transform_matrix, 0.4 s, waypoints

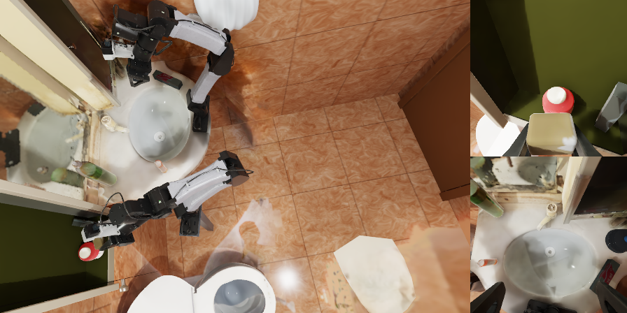R 192 -183 348, 58 14 -81, 22 -97 -1, 92. L 228 375 237, 78 51 -36, 52 -85 -8, 37. Camera -188 382 1058, 2 -35 -94, -100 -4 0
right matrix: 0.787 0.223 0.576 0.192 0.175 -0.975 0.139 -0.183 0.592 -0.009 -0.806 0.348; gripper: 0.092
left matrix: 0.344 0.518 0.783 0.228 0.123 -0.851 0.510 0.375 0.931 -0.079 -0.357 0.237; gripper: 0.037

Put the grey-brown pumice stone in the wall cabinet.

right matrix: 0.787 0.224 0.576 0.192 0.175 -0.975 0.140 -0.183 0.592 -0.009 -0.806 0.348
left matrix: 0.249 0.527 0.812 0.233 0.110 -0.849 0.517 0.375 0.962 -0.039 -0.269 0.261; gripper: 0.032
